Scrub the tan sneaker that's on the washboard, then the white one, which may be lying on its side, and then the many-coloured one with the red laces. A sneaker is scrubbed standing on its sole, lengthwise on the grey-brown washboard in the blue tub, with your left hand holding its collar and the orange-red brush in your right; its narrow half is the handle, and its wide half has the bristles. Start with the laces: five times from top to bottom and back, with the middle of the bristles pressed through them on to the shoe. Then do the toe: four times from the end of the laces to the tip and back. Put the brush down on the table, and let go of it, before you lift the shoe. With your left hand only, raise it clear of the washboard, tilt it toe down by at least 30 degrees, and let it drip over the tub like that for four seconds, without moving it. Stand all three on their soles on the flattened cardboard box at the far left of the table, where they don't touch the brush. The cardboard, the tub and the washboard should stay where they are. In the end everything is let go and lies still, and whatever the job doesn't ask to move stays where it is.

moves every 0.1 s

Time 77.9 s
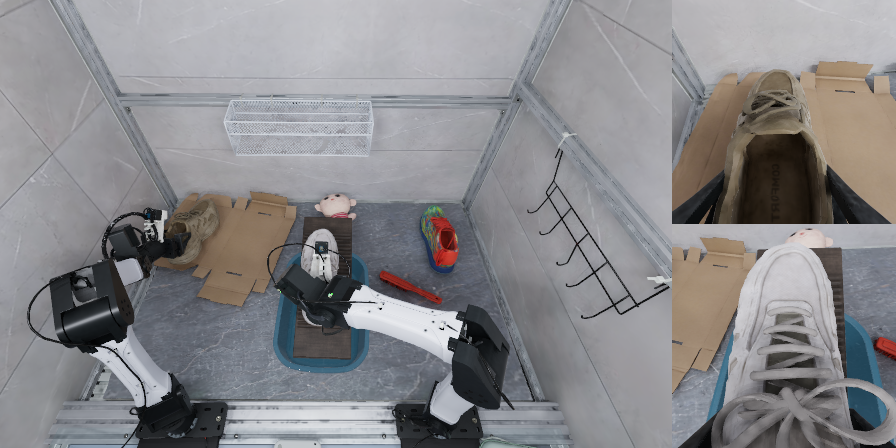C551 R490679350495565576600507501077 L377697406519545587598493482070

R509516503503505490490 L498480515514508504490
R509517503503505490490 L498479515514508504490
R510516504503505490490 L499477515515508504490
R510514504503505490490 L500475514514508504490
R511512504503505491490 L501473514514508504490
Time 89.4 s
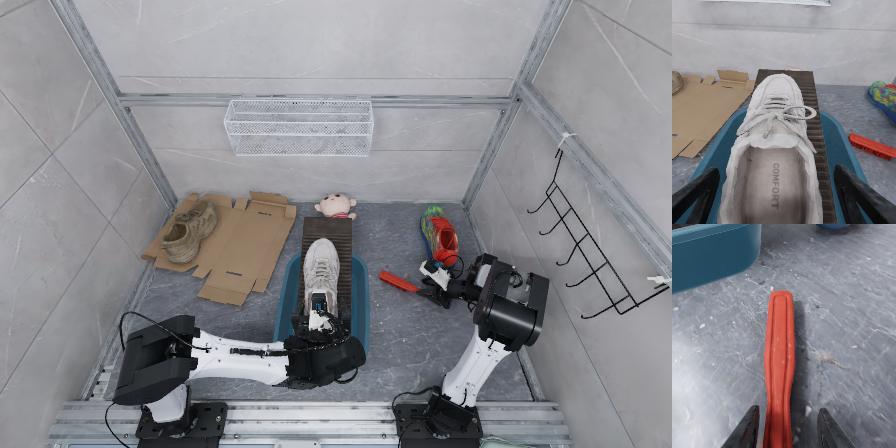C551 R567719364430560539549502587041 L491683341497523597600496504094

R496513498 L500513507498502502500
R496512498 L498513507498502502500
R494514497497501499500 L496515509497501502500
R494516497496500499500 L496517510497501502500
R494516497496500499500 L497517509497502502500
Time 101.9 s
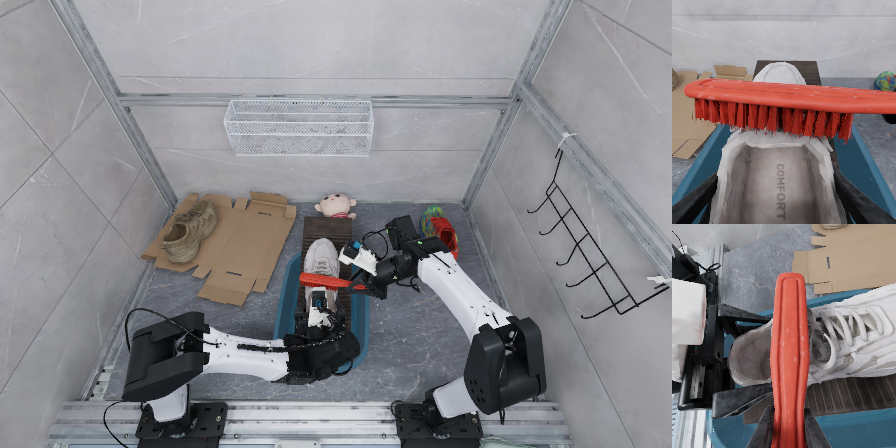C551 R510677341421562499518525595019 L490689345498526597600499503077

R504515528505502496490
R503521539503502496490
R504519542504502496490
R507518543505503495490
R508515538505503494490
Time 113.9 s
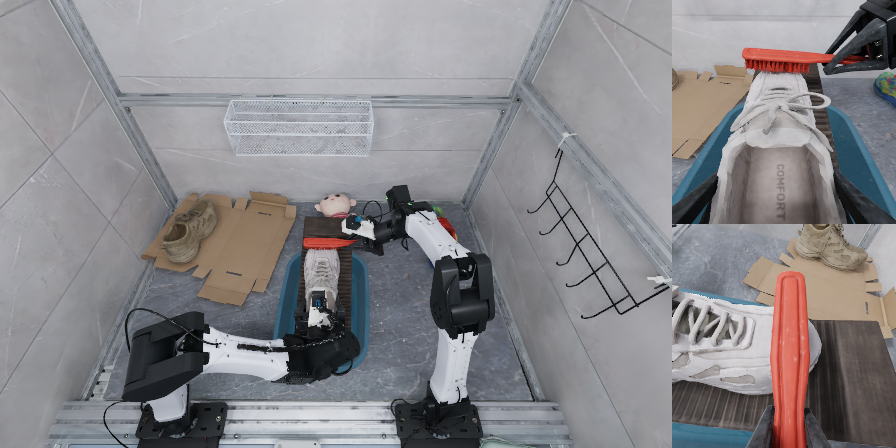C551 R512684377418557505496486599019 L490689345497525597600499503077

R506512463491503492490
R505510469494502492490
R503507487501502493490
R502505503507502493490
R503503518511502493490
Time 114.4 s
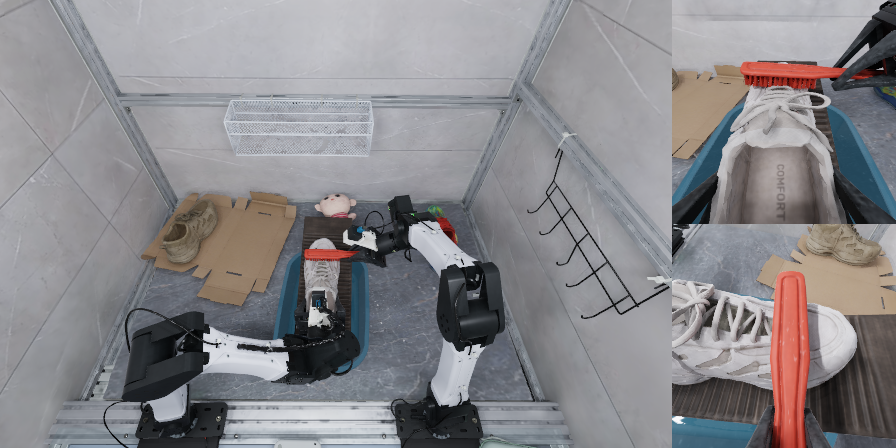C551 R513686370418557503497489599019 L490689345497525597600499503077

R503500527512502493490
R503498537510502493490
R503497545506502492490
R503498544501503493490
R504501536497503493490
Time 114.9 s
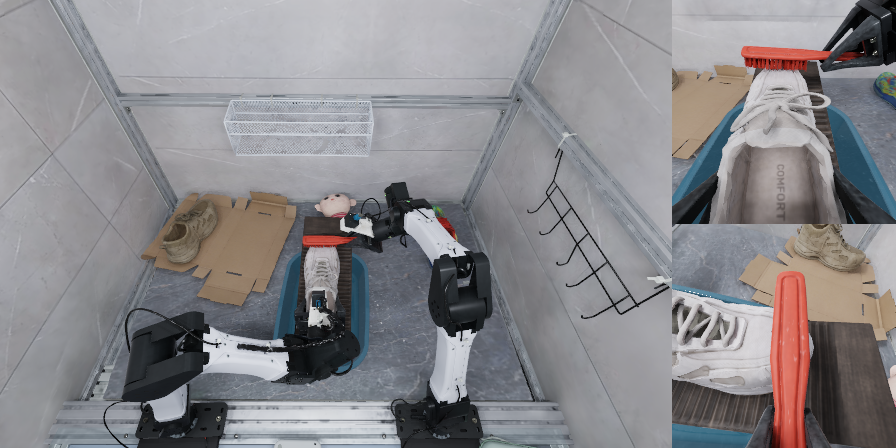C551 R511683381418558506495483598019 L490689345497525597600499503077

R506504517496504494490
R507507504498504494490
R508509484497504494490
R508511471495504494490
R509511460491503493490
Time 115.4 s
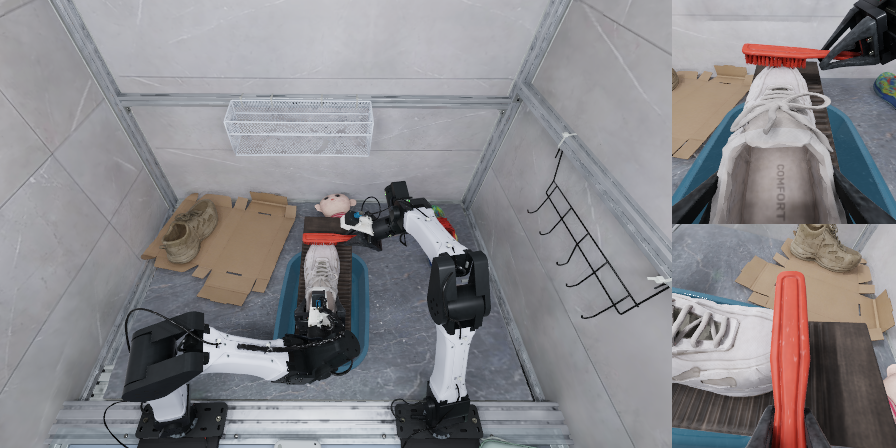C551 R511684380418556506496484599019 L490689345497525597600499503077

R508514453487503492490
R506512461490502493490
R506510466493502493490
R504508485500502493490
R502506502507502493490
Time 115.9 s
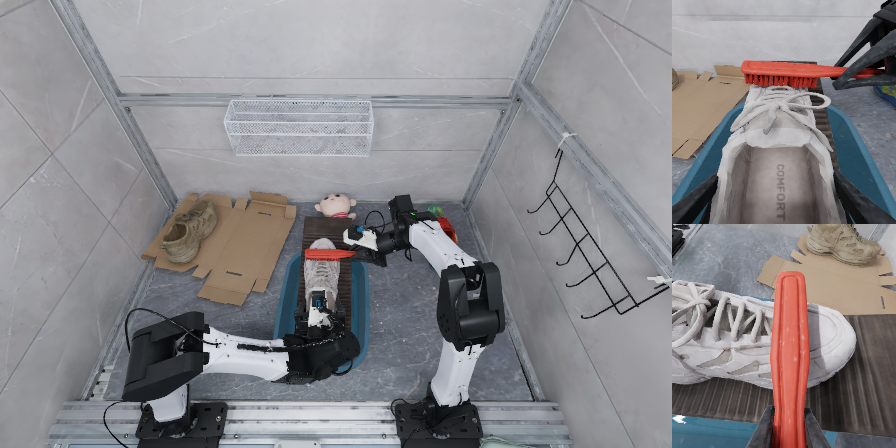C551 R513686370418558503497489599019 L490689345497525597600499503077

R502503518510502493490
R502500528512502493490
R502497537510502493490
R503497545506502493490
R503498543501503493490
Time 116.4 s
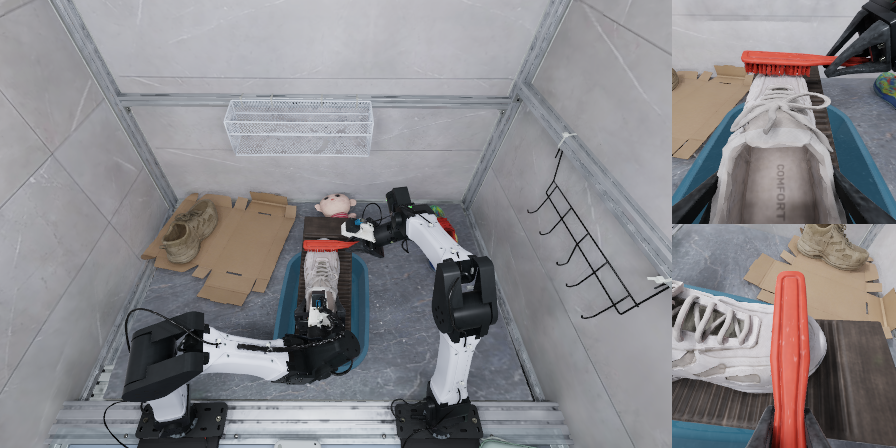C551 R511684378418557506495483598019 L490689345497525597600499503077

R504500536497503493490
R506504517497503494490
R507506503498504494490
R508509483496504494490
R508510471495503494490
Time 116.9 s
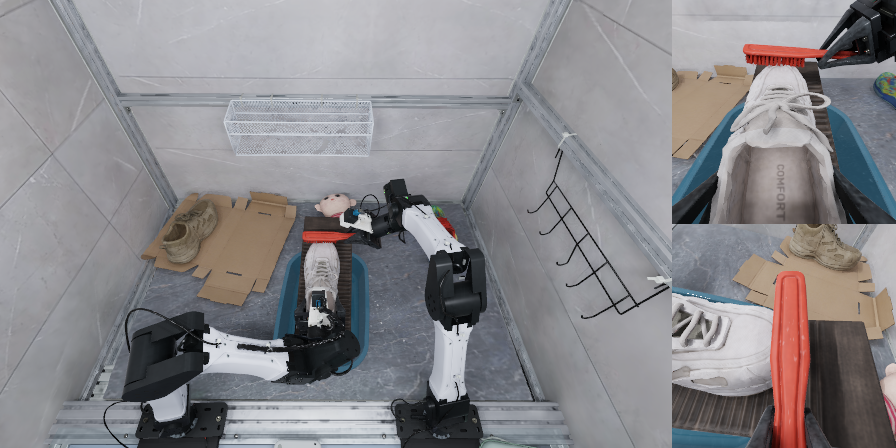C551 R511684383418557507496483598019 L490689345497525597600499503077

R508508472494503493490
R507510468491502493490
R506511472491502493490
R506511470490503493490
R506511471489503493490
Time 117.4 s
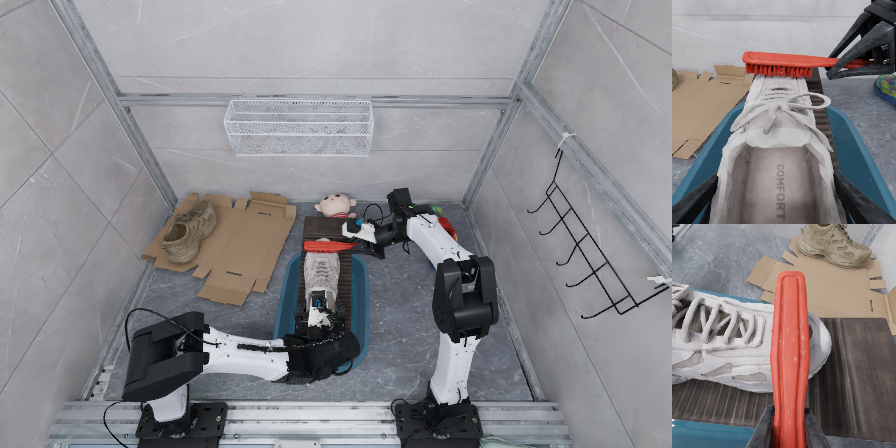C551 R512685375418557505497487599019 L490689345497525597600499503077

R505510478490502493490
R504502477492502493490
R503495472493501493490
R503495474494501493490
R503496480495501494490
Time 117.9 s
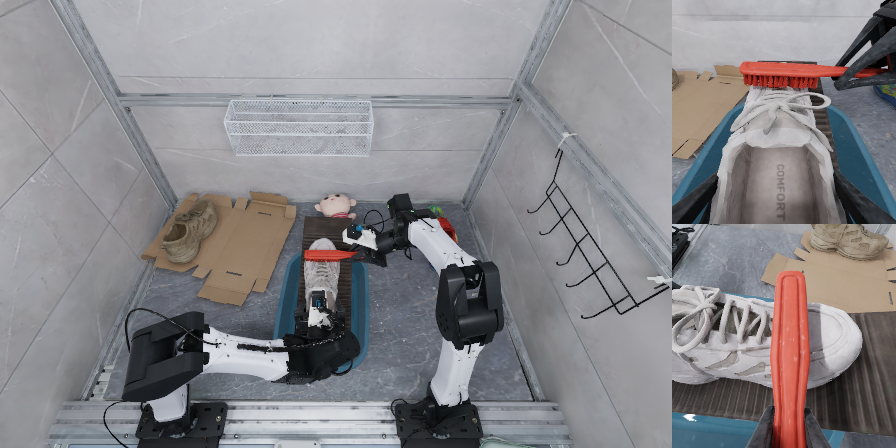C551 R513685369419559501497494600019 L490689345497525597600499503077

R502496490498502495490
R503496494500502495490
R502495495500502496490
R502493496501502496490
R501494497501501497490
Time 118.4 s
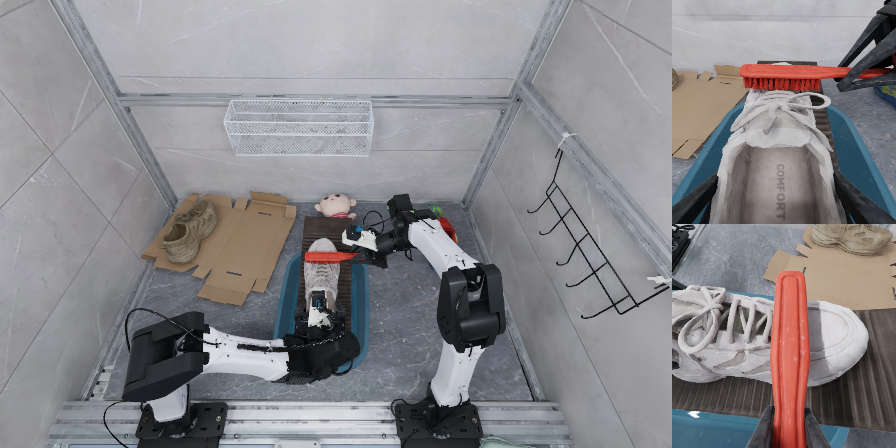C551 R513684367421561501497495600019 L490689345497525597600499503077

R501497498
R500500499
hold
hold
hold
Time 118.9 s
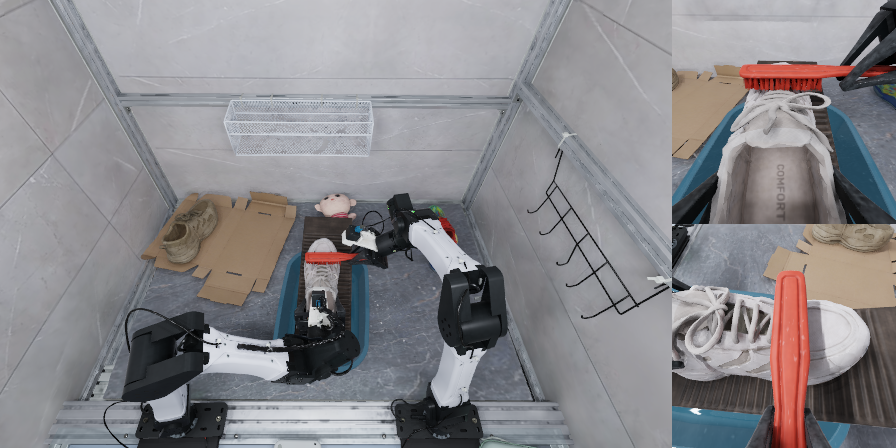C551 R513684366422563501498495600019 L490689345497525597600499503077

hold
R498505511507500499490
R496511521514500498490
R497509529515499498490
R498504535515499499490
R500502542511500498490
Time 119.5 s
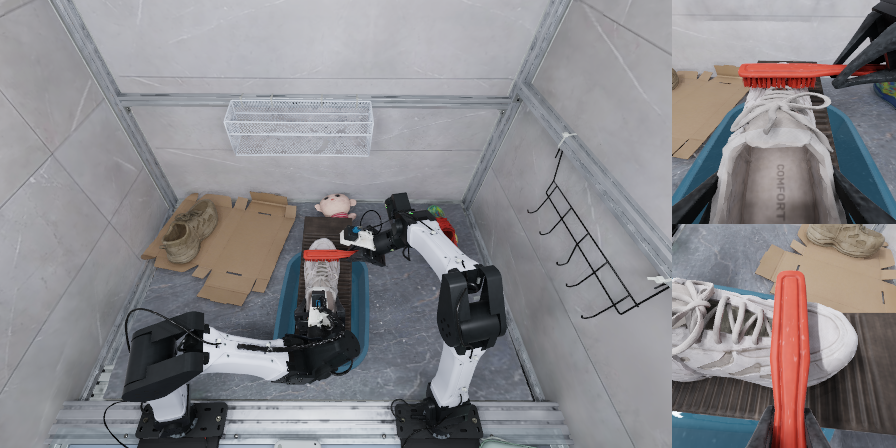C551 R512685369422563505497488599019 L490689345497525597600499503077

R501501547506500498490
R501502545501500498490
R502503538497500499490
R505507518496501499490
R506510503496501499490
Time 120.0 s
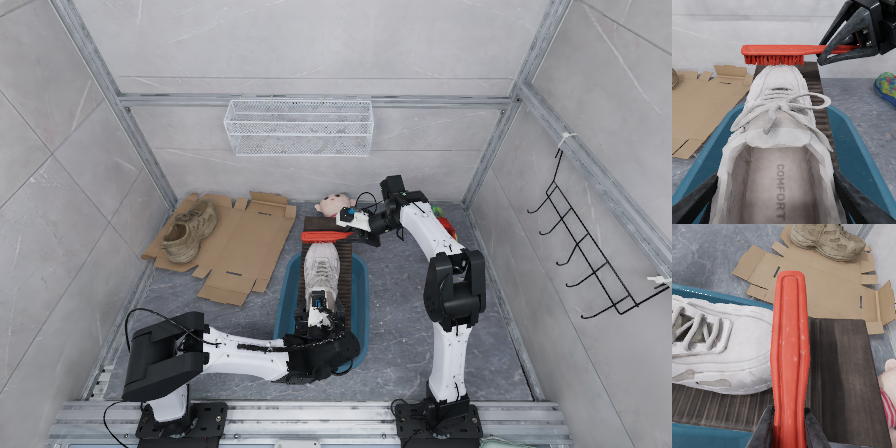C551 R510682383422562507496484599019 L490689345497525597600499503077

R507513484496501499490
R506514471494501499490
R506515459490501498490
R507518454486501497490
R506509459488501497490
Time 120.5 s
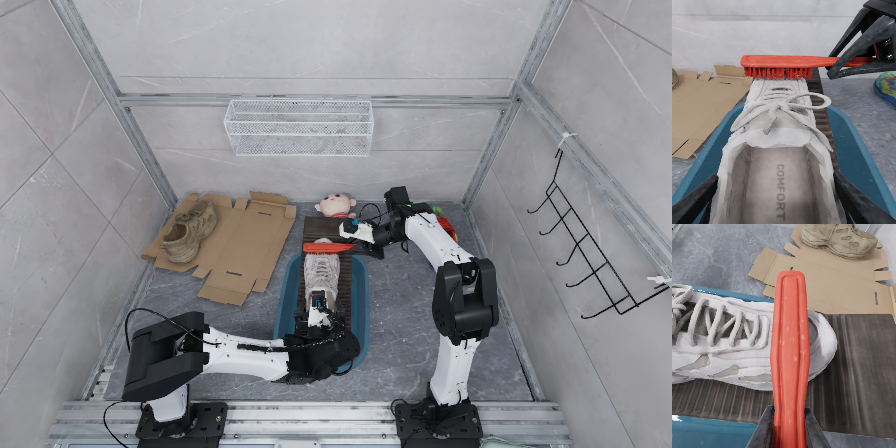C551 R512684373422562504497490599019 L490689345497525597600499503077

R504502461489500497490
R511490472492501498490
R519478483496502499490
R531478496499506501490
R539480505501510502490
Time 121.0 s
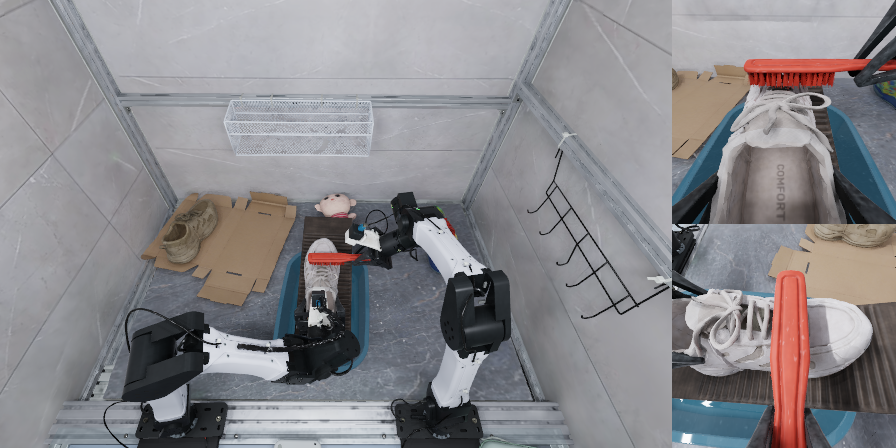C551 R518680364423564501501499600019 L490689345497525597600499503077

R543486510502512502490
R541490510502512503490
R540495508500512503490
R540498506499512503490
R540499507499512504490
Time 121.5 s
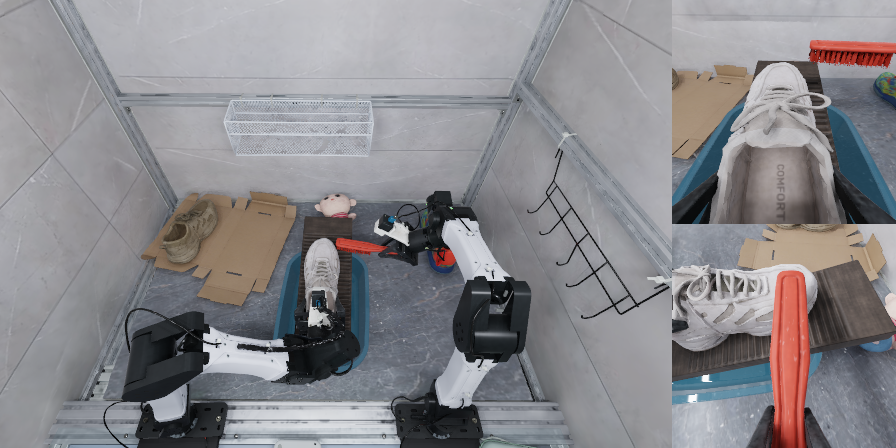C551 R535678368425564517521499598019 L490689345497525597600499503077

R539498507500512504490
R537502508501512504490
R536507509503511504490
R530517509503509504490
R526523511504508504490
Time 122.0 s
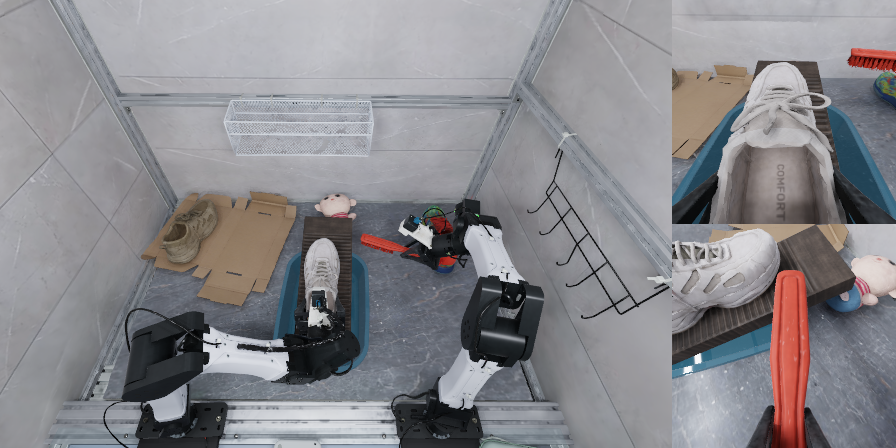C551 R550683370428564528537501593019 L490689345497525597600499503077

R519530511504506504490
R515534511504505504490
R514538512504504504490
R514541512503504504490
R515543512503505504490
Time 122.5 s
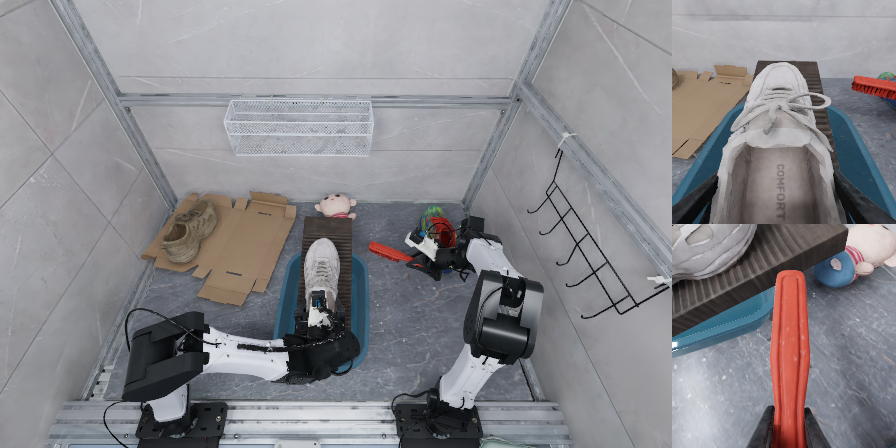C551 R556697371430563533543500590019 L490689345497525597600499503077

R515543511503505503490
R514542510503504503490
R512540510503503503490
R509530508503502503490
R505527505502501504490
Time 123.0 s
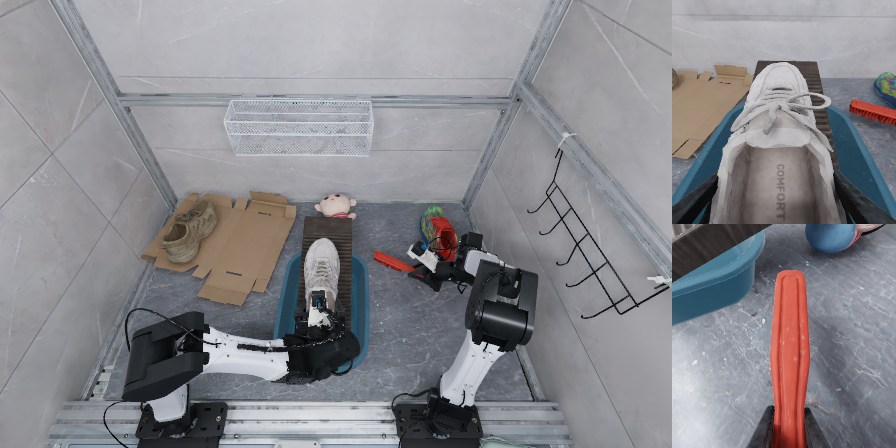C551 R560711372432563537547500588019 L490689345497525597600499503077

R503524504502501504490
R501525502501501504490
R501524500500501504490
R501517500500501504490
R501514501500500504490
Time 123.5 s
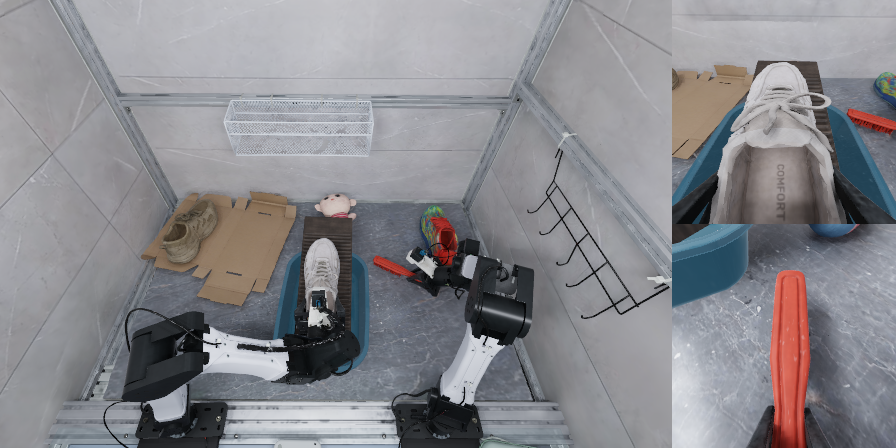C551 R560718372432563537548500588019 L490689345497525597600499503077

R501513500500500504490
R500515499499500504490
R499516498499500504490
R499516498499500504490
R499516497499500504490
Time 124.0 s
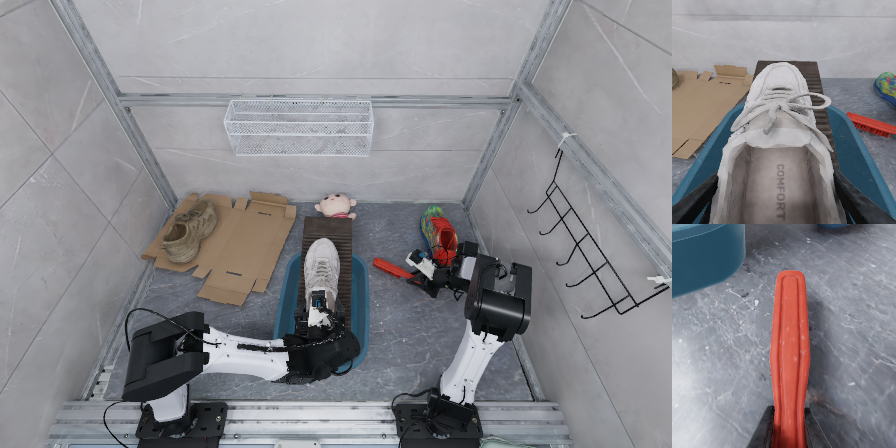C551 R561721372432563537548501588019 L490689345497525597600499503077

R499513498499500504490
R499510498499500504490
R499507498500500504490
R499507498500500504490
R499507498499500504490
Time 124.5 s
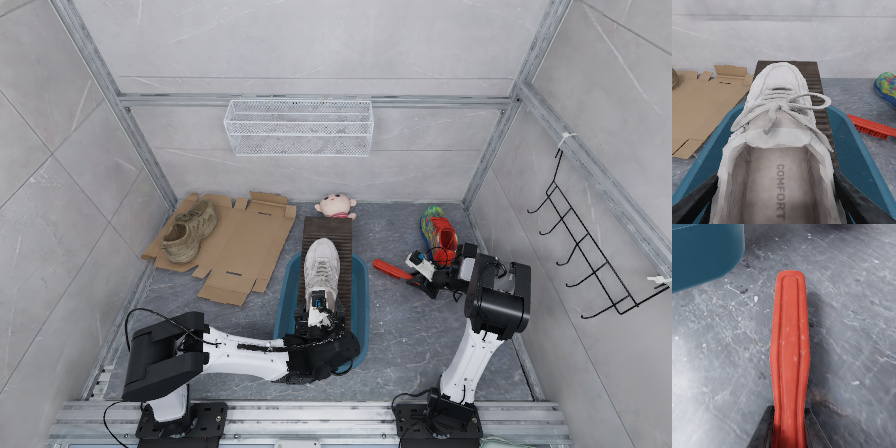C551 R560723372432563537548501588019 L490689345497525597600499503077

R499506498499500504490
R499505498499500504490
R500502499
hold
hold
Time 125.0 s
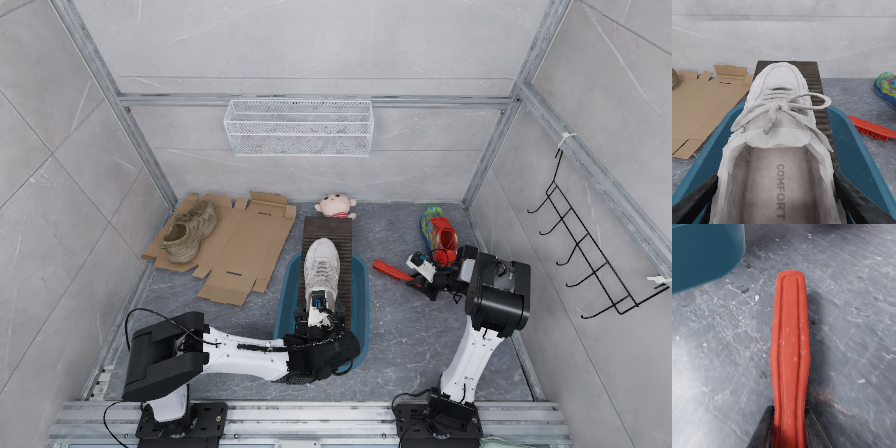C551 R560724372429561537548504587019 L490689345497525597600499503077

hold
hold
hold
hold
R500501500500500499522
R500501500500500499522
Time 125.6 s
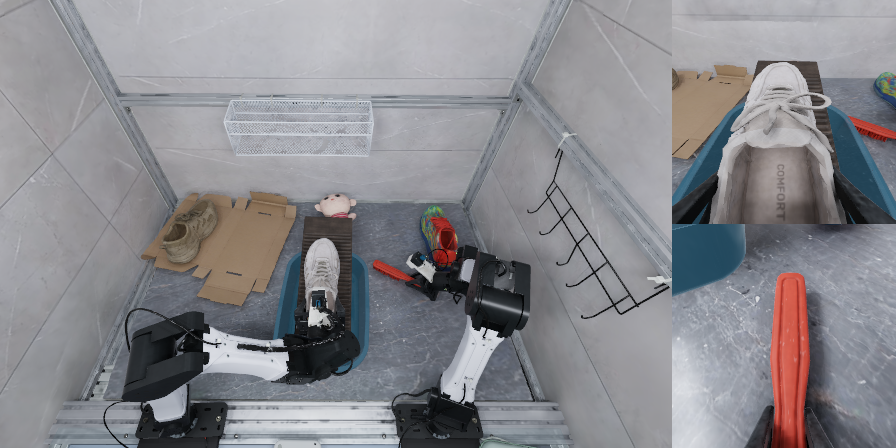C551 R560724372429560537548504587030 L490689345497526597600499503077

R500501500500500499519
hold
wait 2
R500492497498501500500
R499484496496501501500
R503471499495505500500 L499494499499500502490
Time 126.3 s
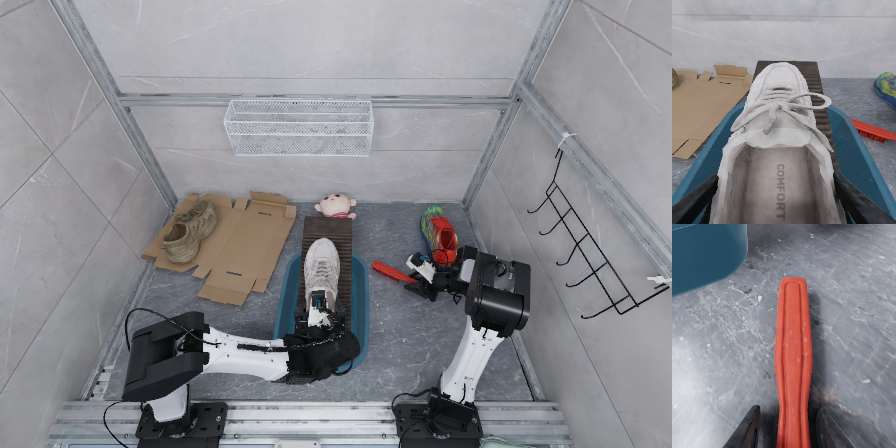C551 R560724371429560536548505587040 L490689345497526597600499503077

R507457504496508499500 L497488499499500504490
R514447513497513497507 L495479498497500504490
R520445518497517495507 L493472497495500504490
R524451518495521495510 L490464496491499501490
R527456517493524495506 L486458497489496498490
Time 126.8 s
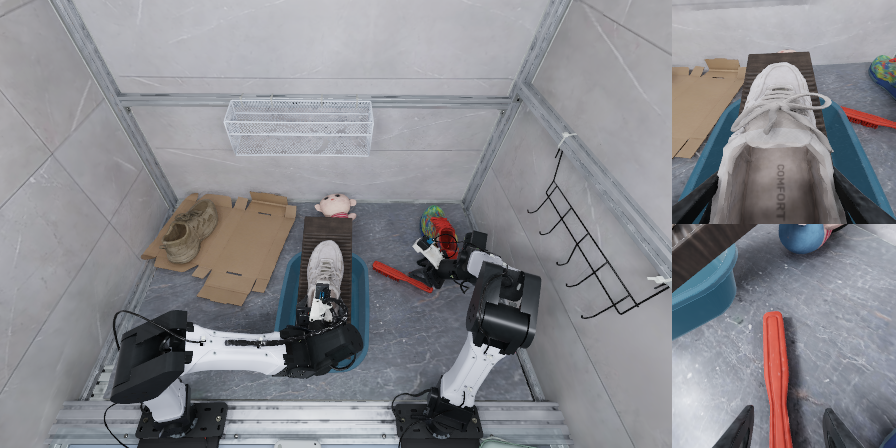C551 R563708375435563543560509579050 L492685344502538593600503497077

R529457518492526495509 L483453499487494495490
R530455519492527494506 L480450500487492494490
R532454521494529493510 L478453503486491493490
R533454520494530493508 L477456504485491494490
R534459521495531493511 L477460505485491494490
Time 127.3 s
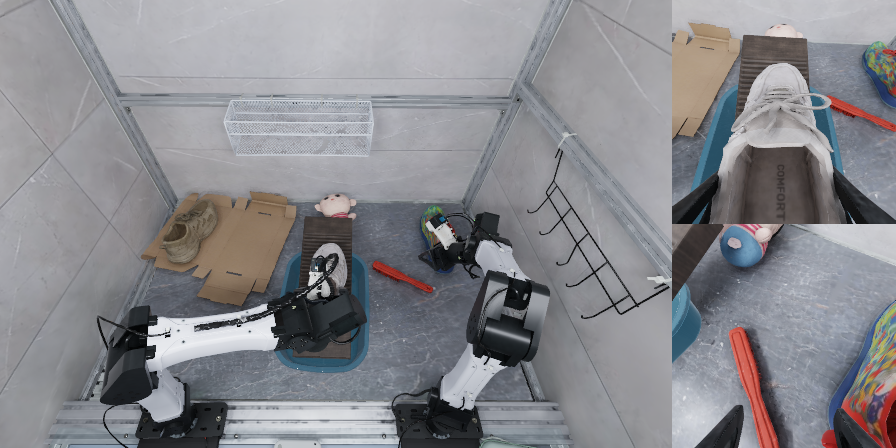C551 R571695382452570553581512557065 L492673343505562578600493499077

R535463522495532493507 L478461505485492494490
R535470522496532492511 L480465505485493494490
R535473522497532492508 L481469505484493494490
R534480522497531492511 L483475506483494495490
R534485522496532492507 L486481506482494496490
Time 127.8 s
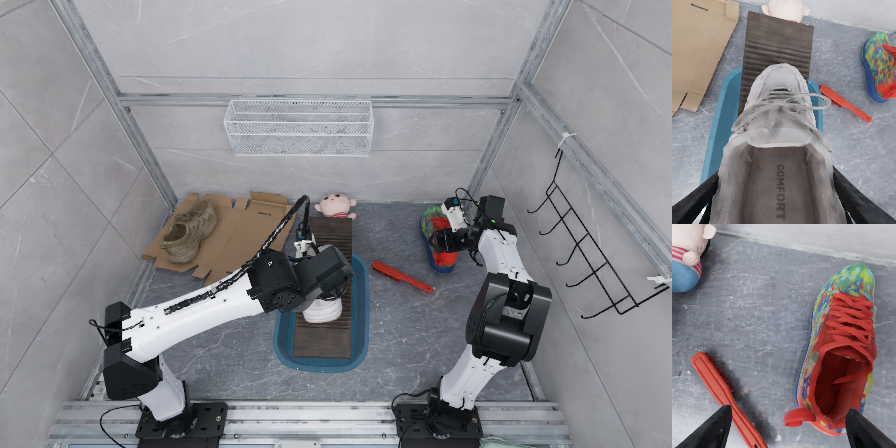C551 R580688389476577560596510526082 L489661344511580559598482507077

R533491524497530493511 L488486509483494496490
R530494524497527494508 L489488509486494496490
R525493520499521494500 L490490508491495497490
R520492518501515494500 L491491508494495498490
R516493515502511495500 L493492508497496498490
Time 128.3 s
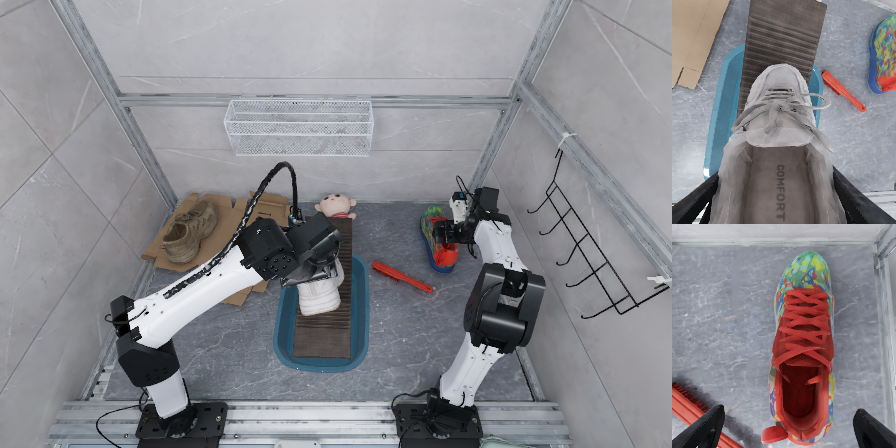C551 R587690395493582557600507503091 L487658346514589542597478514077

R513493515503509495500 L495492510498495498490
R511493515504507495500 L495492512500495499490
R510492516504506495500 L495492512500495499490
R510490518505506495500 L495492513501495499490
R511490520506506495500 L495492512501495499490
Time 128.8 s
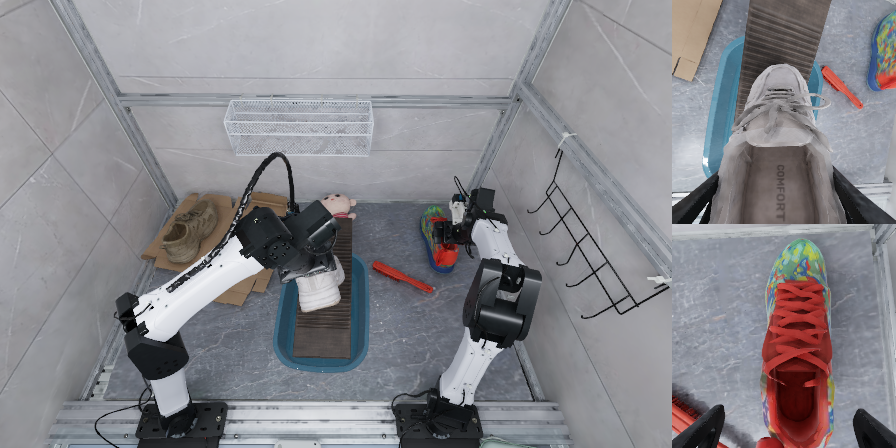C551 R587694396495584554600507498091 L486657347516592537596477517077

R511488518506505495500 L495492511502496499490
R510485517507504495500 L496493510503496499490
R510482516507504495500 L496494509504496500490
R509481516508504495500 L496494509504496500490
R509481515508504495500 L496494510505496500490
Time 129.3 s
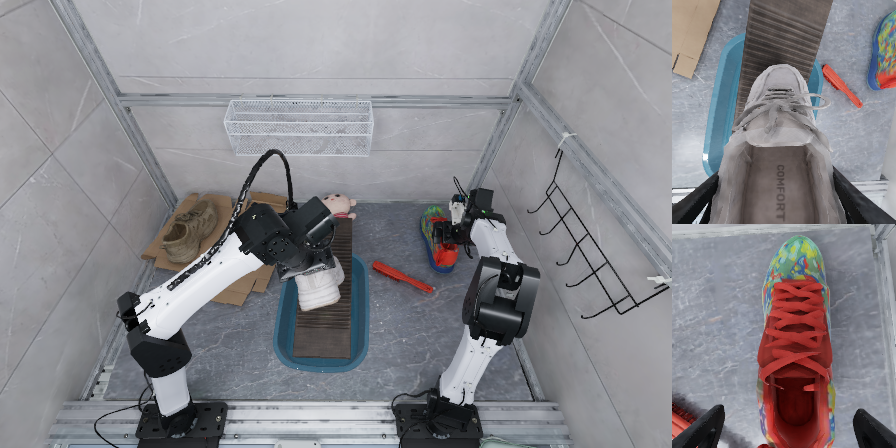C551 R588695397496584554600507497091 L486657347517592535596476518077

R509481515507503495500 L497494510505496500490
R508483513506503495500 L497494510505496500490
R506487509505502496500 L498494509505497500490
R503496503502501498500 L498497508504497501490
L499499505502498501490
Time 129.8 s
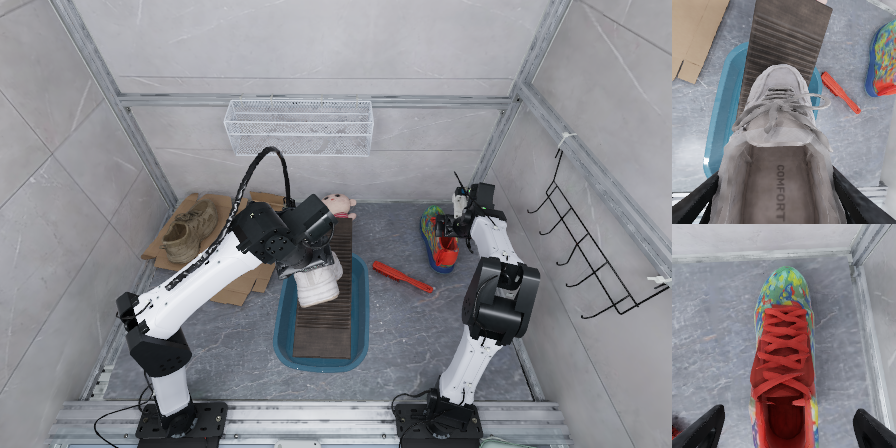C551 R590691401501580559600502494091 L485655349516591538595476519077

R499501498 L500500504
R499501498
R499501498
R499501498
R499501498
R499501498
R499501498
R499501498
R499501498
R499512508501500499500
R500522517502501498500
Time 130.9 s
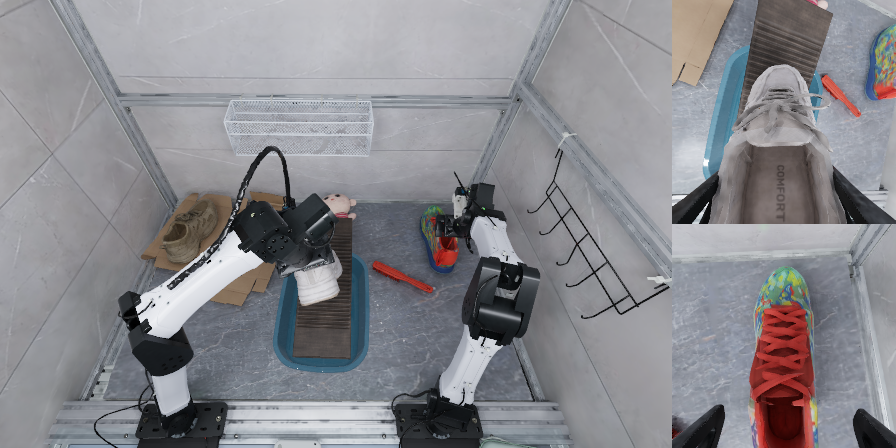C551 R590691401502580560600502494091 L485655350515591539595476520077

R500522517502501498500
R501529517
R502528513499501500500
R503526512
R502523511
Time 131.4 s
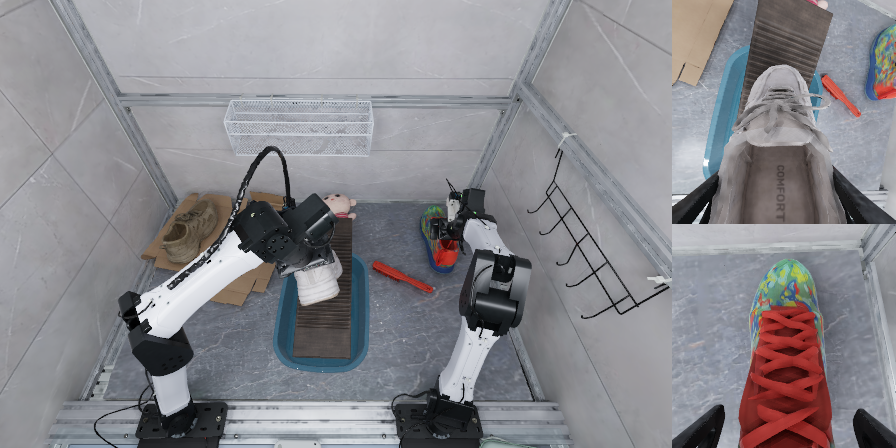C551 R590700406502580559600502495091 L485655350515591539595476520077

R501519510
R501516509
R501516507
R501517506499501500500
R501518505
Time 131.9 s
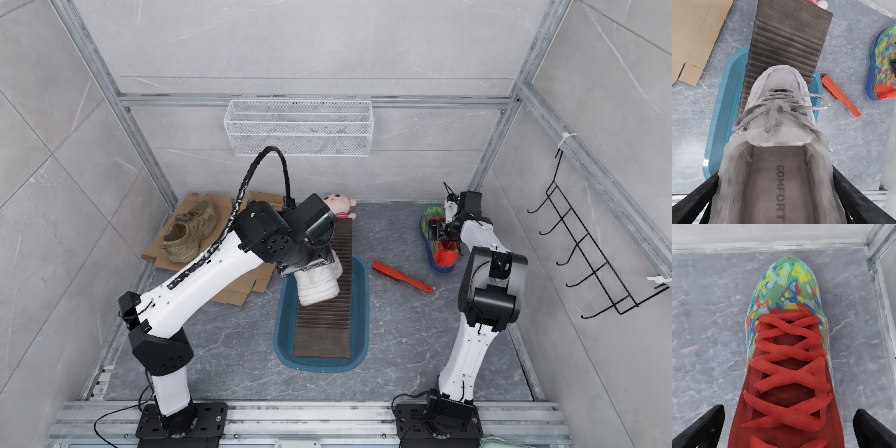C551 R590705408502580560600502495091 L485655350515591539595476520077

R501518505
R501515506
R502511505
R502509504
R502507503
